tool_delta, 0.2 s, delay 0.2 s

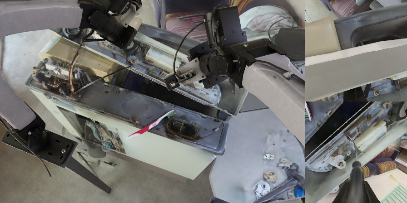R 120 533 377, -17 83 53, -44 -54 71, 24. L -79 592 517, 29 87 41, 81 1 -59, 0. Camera 705, 0 89 45, 100 0 0

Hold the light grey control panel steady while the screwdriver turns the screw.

R489503502499499501476 L490500505500497500501
